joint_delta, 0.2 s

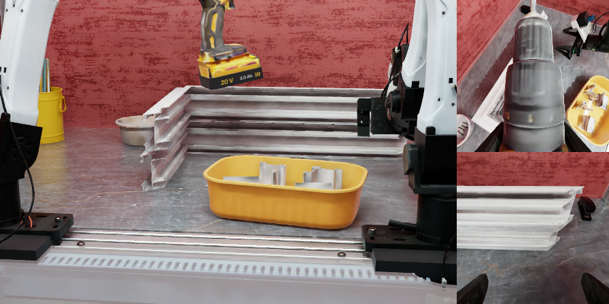R joints 3 91 20 52 0 2, 388 -289 100, 94 3 -33, 3 -100 1, 91. L joints -30 108 134 -77 20 25, 349 35 361, 34 -59 -73, -88 -47 -3, 50. Camera -870 -114 351, 96 10 -24, 10 -99 0

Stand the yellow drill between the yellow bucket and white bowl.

L508479473531489489458
